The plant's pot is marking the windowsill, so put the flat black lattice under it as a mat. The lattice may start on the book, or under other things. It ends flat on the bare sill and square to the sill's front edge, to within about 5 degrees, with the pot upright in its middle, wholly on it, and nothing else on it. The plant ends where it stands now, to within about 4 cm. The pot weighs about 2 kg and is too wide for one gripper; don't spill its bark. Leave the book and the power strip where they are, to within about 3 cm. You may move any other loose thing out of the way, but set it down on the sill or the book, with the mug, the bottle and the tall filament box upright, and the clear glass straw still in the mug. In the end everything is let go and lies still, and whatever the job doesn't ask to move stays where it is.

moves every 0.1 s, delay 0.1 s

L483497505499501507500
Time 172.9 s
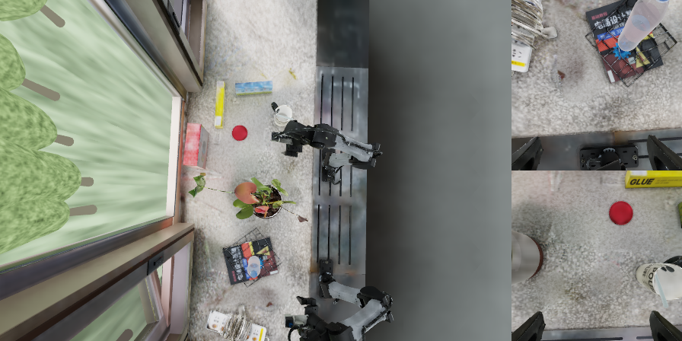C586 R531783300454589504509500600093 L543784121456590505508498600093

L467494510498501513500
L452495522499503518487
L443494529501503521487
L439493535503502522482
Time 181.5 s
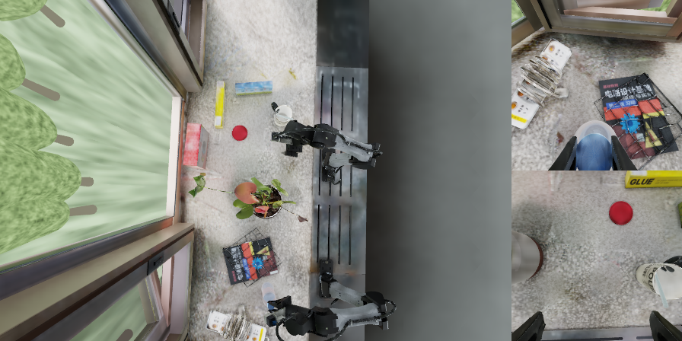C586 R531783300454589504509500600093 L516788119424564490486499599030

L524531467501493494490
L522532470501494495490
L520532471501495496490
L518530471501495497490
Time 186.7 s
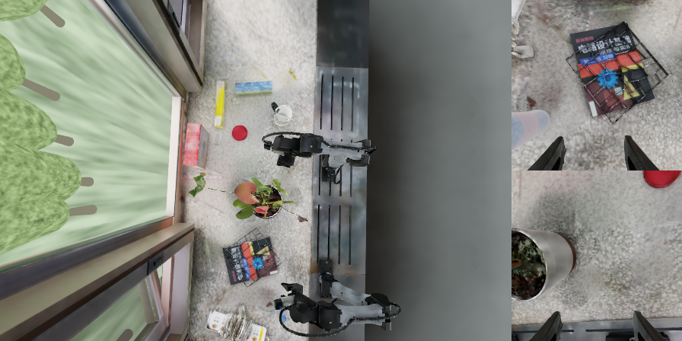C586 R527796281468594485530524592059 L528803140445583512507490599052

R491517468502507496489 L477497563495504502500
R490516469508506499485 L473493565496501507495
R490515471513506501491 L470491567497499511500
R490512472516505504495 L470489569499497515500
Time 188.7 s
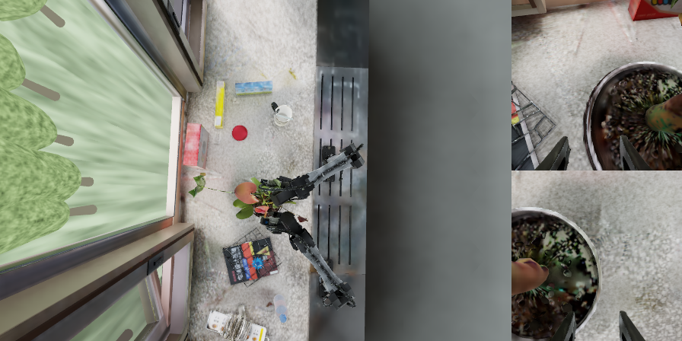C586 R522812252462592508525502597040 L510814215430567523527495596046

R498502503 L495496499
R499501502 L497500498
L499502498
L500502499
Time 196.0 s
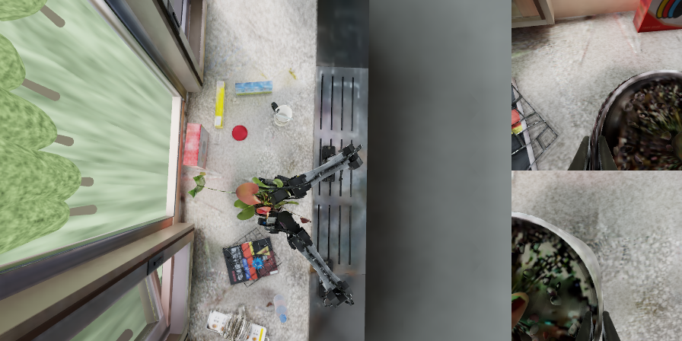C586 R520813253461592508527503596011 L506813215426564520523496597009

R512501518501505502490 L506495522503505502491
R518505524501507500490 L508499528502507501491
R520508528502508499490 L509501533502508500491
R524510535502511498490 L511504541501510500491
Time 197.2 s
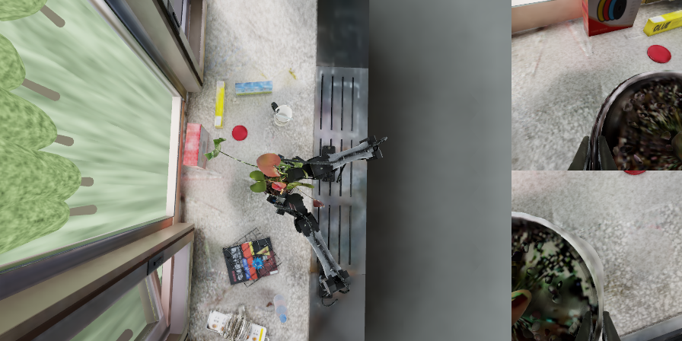C586 R539809277459590515547507588011 L517809243431561539545495589009

R527516532503510494490 L515514542500511497491
R520517526503508494490 L511514534499509497491
R521517526503508494490 L512515536499509497491
R521516527502508494490 L512515537499509497491
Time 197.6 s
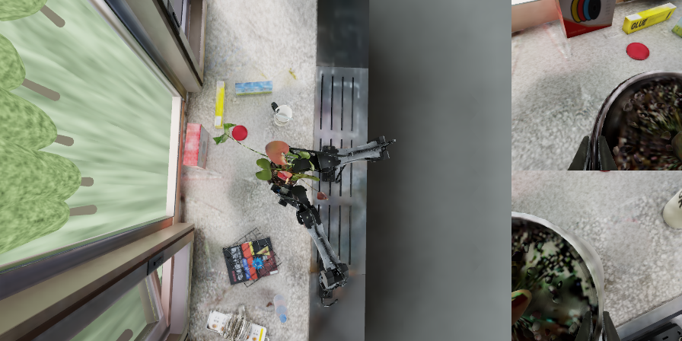C586 R546809285461590518554507584011 L521809253434561544552494585009

R521516529502508495490 L512514539499509498491
R521516529503508495490 L513515539500509497491
R517516523502507495490 L511515533500508497491
R512516519501506495490 L507515527499506497491
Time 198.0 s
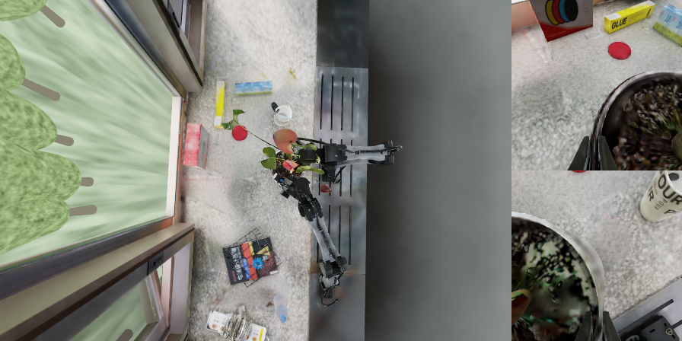C586 R554809294462590522562507578011 L526809264439561550560495580009

R506515514501505495490 L504513522500505497491
R503515512501504496490 L502512519500504498491
R499516510501503497490 L500513516501503498491
R498517509501503497490 L499513516502502499491
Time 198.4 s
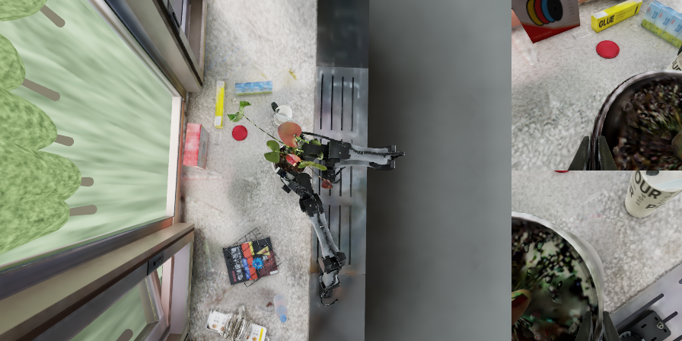C586 R557809297464590523565507576011 L528809269441561553563495577009

R495521507501502498490 L497518514
R492524506501502498490 L495521512503501499491
R491527505 L494524511503500499491
R490527505 L494527510504500499491
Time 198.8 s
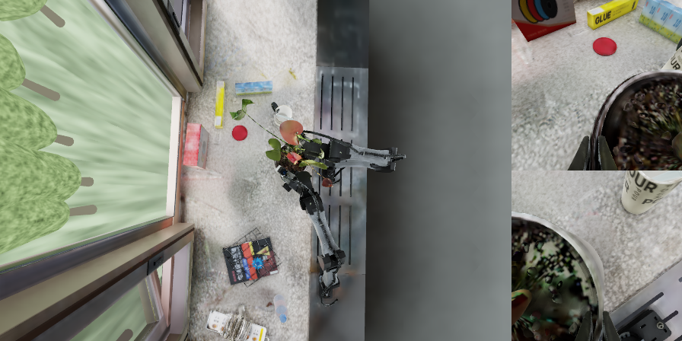C586 R558812298464590523566507575011 L529812270442562552564496576009

R490527505502501498490 L494528509503500498491
R491525504502501498490 L495528509502500498491
R491522504502501498490 L495525508502500497491
R491519504502501498490 L495522508502500497491
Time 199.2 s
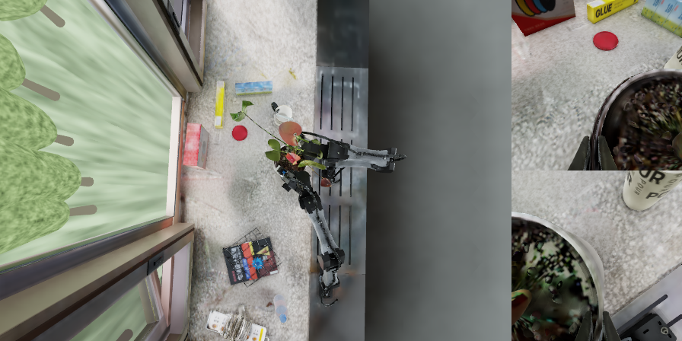C586 R558816298465591523566507575011 L529817270442564551564496576009

R492519505502502498490 L495522508502500496491
R492519505502502498490 L495523507501500496491
R493520505502502497490 L495525507501500495491
R493520505502502497490 L495525507500499494491
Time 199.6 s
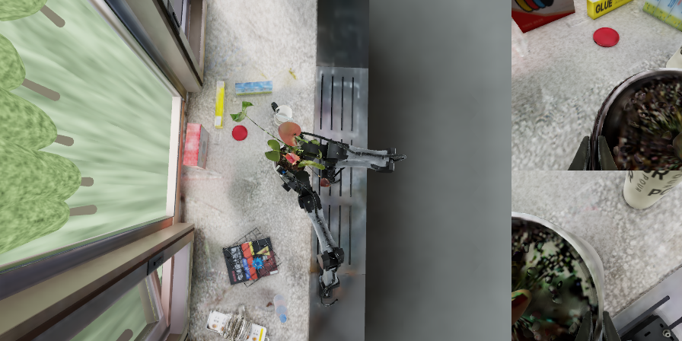C586 R558818298465591523566506575011 L529819270443565551565497576009

R493518504502501498490 L495524506500499494491
R493516504 L495520506501499495491
R492515504 L494518505502499496491
R493514504502501498490 L494518505502499496491
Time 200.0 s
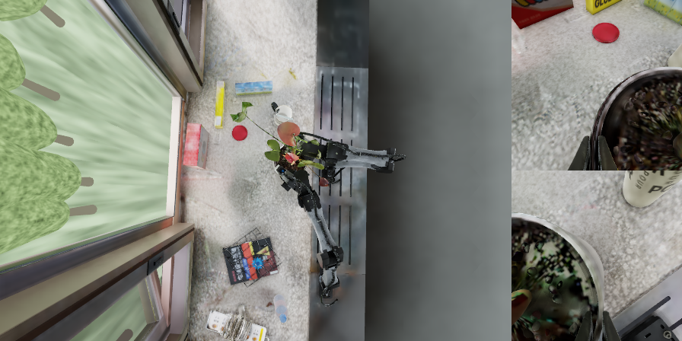C586 R558819298465591523566506574011 L529820270444566550565497576009

R493514504502501498490 L494518505502499496491
R493515504502501498529 L494518505502499496535
R493515504502501498529 L495518505502499496535
R495516501499502497522 L498521503500499495525
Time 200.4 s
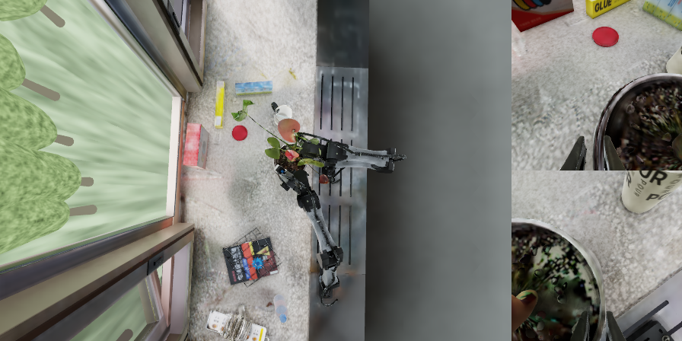C586 R556817301460587529565505576038 L524815272441560554563493577042

R504522494494503492500 L512537500493501493500
R508522491493502491500 L521543500490503492500
R507515491493502493500 L523540500491504493500
R507508492494502497500 L518530498492503494500
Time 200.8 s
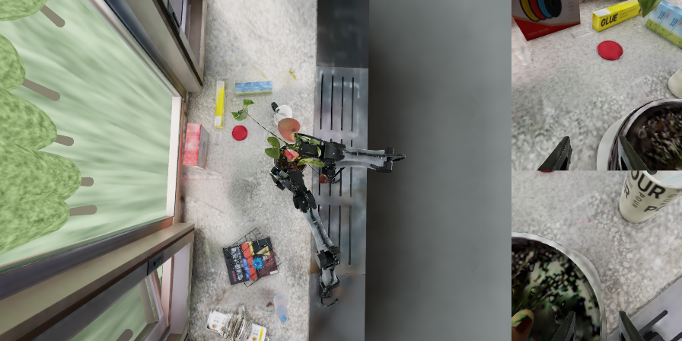C586 R555821301463588530566502575039 L524820272443563553563492577043

R507506493495501497500 L508517495495501496500
R507506494496500497500 L503513493495500497500
R507506495497500496500 L503513493495500498500
R507506495497499496500 L502512493495501498500
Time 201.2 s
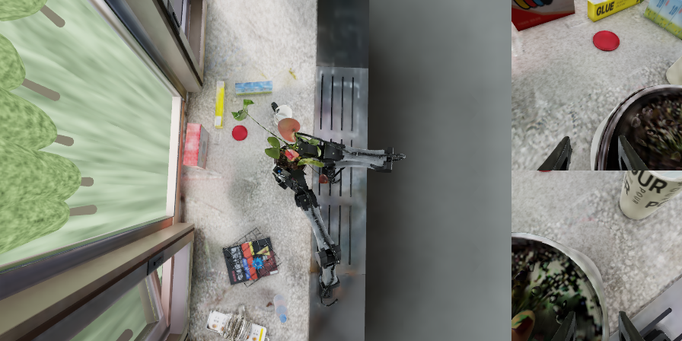C586 R555821301463588529568504573039 L525821273443563553563491578043

R507506496498499496500 L502512494495501498500
R505505496498498497500 L502511494495501498500
R505505497498498497500 L502511495496501498500
R516498496498498494500 L508503487494501498500
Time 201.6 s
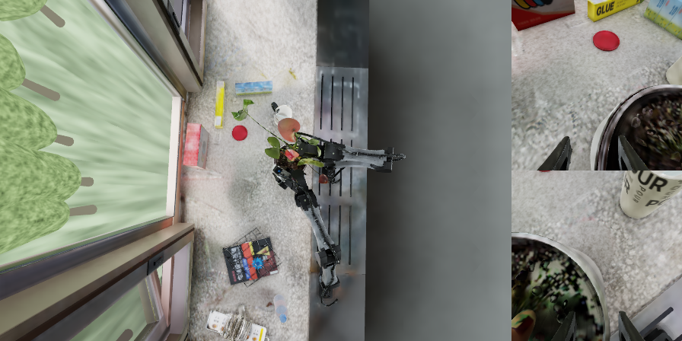C586 R555821300463589528568505573039 L525821273443563553562491578043

R526491495498497491500 L514496480491501497500
R533477495498497491500 L518485467486504497500
R534463498499498493500 L521475459483506497500
R519448490499492499500 L509480444477511497500
